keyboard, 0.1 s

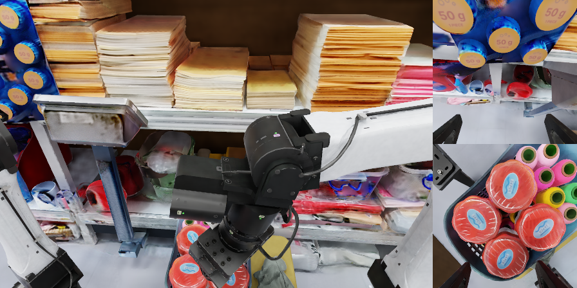R 6 386 260, -22 95 21, 70 0 71, 74. L -556 265 550, 8 56 83, 100 -6 -6, 95. Camera 305, -1 53 85, 100 2 0

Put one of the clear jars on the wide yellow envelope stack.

R> a2 f1 x1
